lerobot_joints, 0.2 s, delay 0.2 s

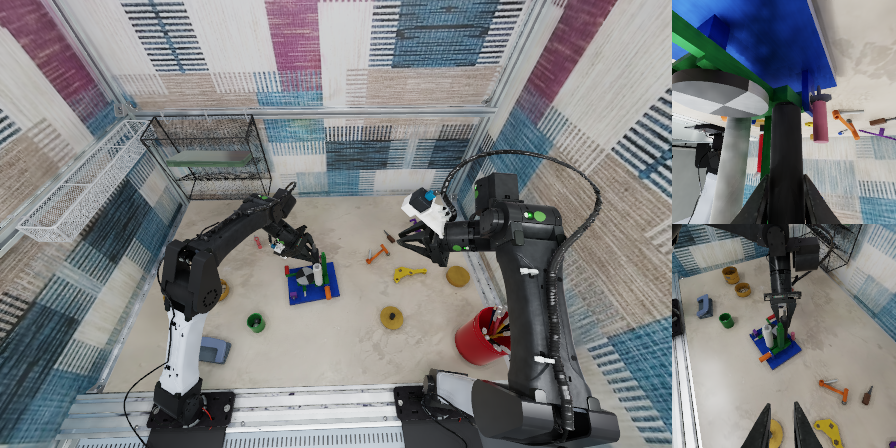R joints -10 77 95 -85 -54 -61, 265 -208 349, 36 75 -55, 90 -44 -2, 15. L joints -25 129 115 -70 45 -98, 369 4 120, -25 -67 -70, 94 -33 -2, 23. Camera -45 -60 794, 62 -1 -78, -3 -100 -1
{"right_j1.pos": -9.7, "right_j2.pos": 76.6, "right_j3.pos": 95.4, "right_j4.pos": -84.7, "right_j5.pos": -53.6, "right_j6.pos": -60.7, "right_grip.pos": 17, "left_j1.pos": -24.6, "left_j2.pos": 129.4, "left_j3.pos": 114.9, "left_j4.pos": -69.9, "left_j5.pos": 44.9, "left_j6.pos": -97.9, "left_grip.pos": 26}

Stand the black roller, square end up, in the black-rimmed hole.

{"right_j1.pos": -9.7, "right_j2.pos": 76.6, "right_j3.pos": 95.4, "right_j4.pos": -84.7, "right_j5.pos": -53.6, "right_j6.pos": -60.7, "right_grip.pos": 18, "left_j1.pos": -24.6, "left_j2.pos": 129.9, "left_j3.pos": 115.5, "left_j4.pos": -70.5, "left_j5.pos": 45.0, "left_j6.pos": -97.0, "left_grip.pos": 39}
